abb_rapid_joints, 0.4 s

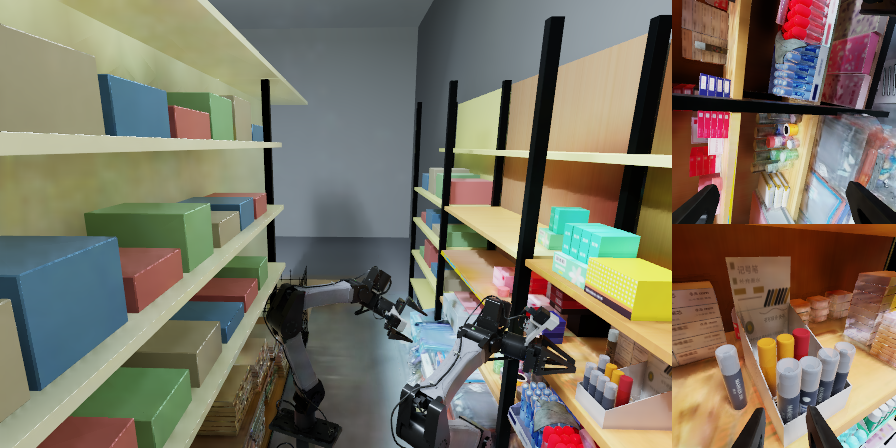R joints -26 31 50 -36 72 17, 49 -427 83, -15 -98 -10, -99 15 0, 31. L joints -32 72 66 -31 47 103, 224 -53 14, 7 -90 -43, -31 39 -87, 92. Camera -841 -213 574, 91 37 -21, 38 -93 0
T_ROB_R: MoveAbsJ [-25.9,31.1,49.8,-35.9,72.3,17.1], vmax, fine, tool0;
T_ROB_R: g_MoveTo 30.9;
T_ROB_L: MoveAbsJ [-32.5,71.6,65.5,-30.9,46.9,103.0], vmax, fine, tool0;
T_ROB_L: g_MoveTo 91.8;

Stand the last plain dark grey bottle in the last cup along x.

T_ROB_R: MoveAbsJ [-30.8,40.7,71.9,-74.2,57.5,37.3], vmax, fine, tool0;
T_ROB_R: g_MoveTo 29.9;
T_ROB_L: g_MoveTo 91.6;
